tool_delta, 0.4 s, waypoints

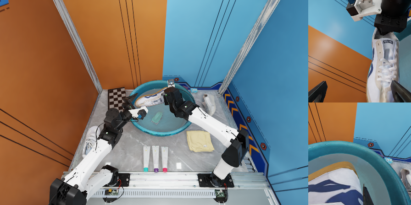R 106 574 550, 2 38 93, 99 -15 4, 13. L -76 536 449, 60 -6 79, 44 86 -27, 95. Camera 882, 0 77 64, 100 0 0

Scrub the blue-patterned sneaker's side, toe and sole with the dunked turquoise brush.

R523554529525511490487 L446545478483470462494
